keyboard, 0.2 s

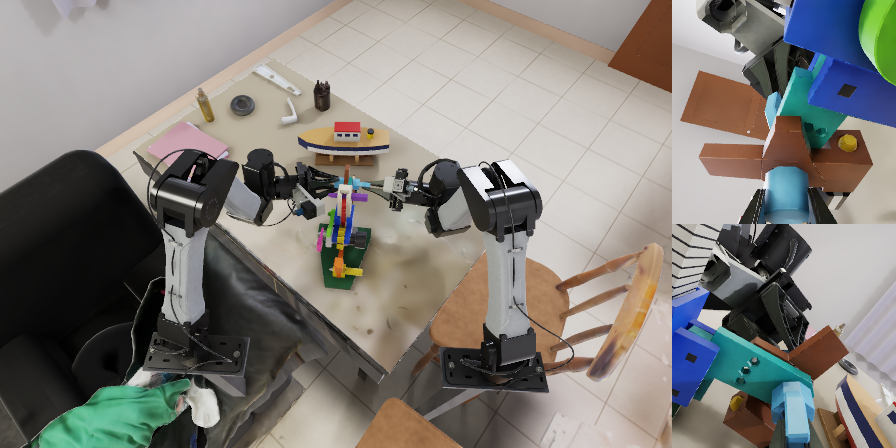R 70 755 576, -98 -2 18, 16 -54 83, 10. L -8 755 583, 99 8 15, -2 94 -33, 24. Camera 857, 0 85 53, 100 1 0

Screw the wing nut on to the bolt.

R> d1 k18 j3 x10 L> r1 s1 i1 x24
